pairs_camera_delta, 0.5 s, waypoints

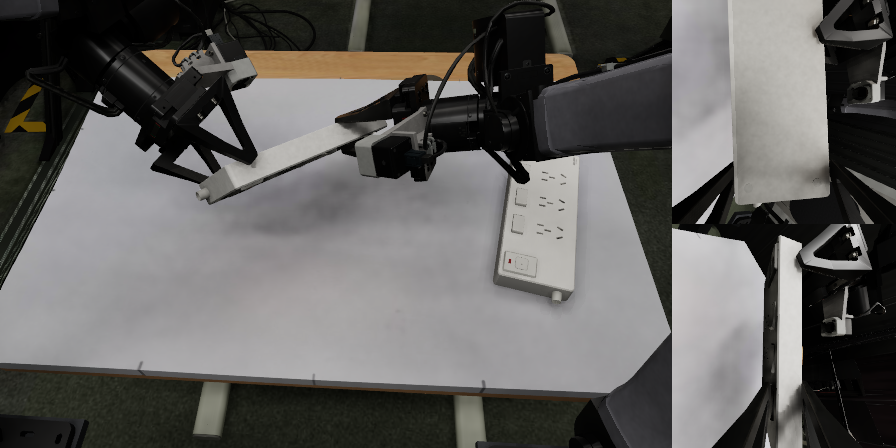R 16 -102 571, -92 2 38, -19 -89 -41, 33. L -112 -62 530, 73 64 26, 48 -20 -86, 92. Camera 552, -4 -57 -82

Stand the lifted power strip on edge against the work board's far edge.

R: position x=+5 y=-21 z=+14 rotation rx=-1.4 ry=+4.5 rz=+2.5 grip=-33 | L: position x=-36 y=-38 z=-21 rotation rx=+5.3 ry=-0.2 rz=+1.2
